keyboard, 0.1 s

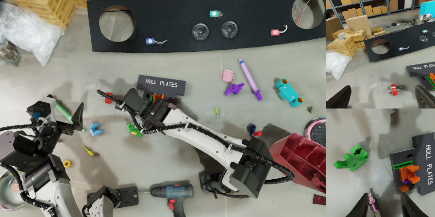R -67 680 192, -20 94 29, 34 -21 92, 47. L -301 535 193, 19 19 96, 96 15 -22, 94. Camera 829, 0 95 31, 100 0 0

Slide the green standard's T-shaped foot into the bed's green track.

R> a6 r4 s4 k2 q6 j1 x1
